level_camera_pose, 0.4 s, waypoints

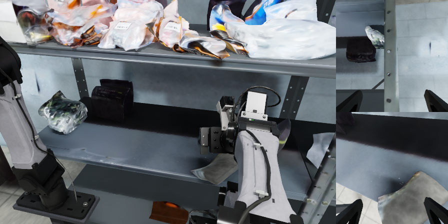R 137 402 518, -21 62 76, 98 14 16, 92. L -547 301 575, 18 58 80, -97 -3 24, 92. Camera 531, 0 51 86, 100 0 0
R534600380479562576598514516092 L363575394518558580403497524092

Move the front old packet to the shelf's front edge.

R527599388483552584598512512092
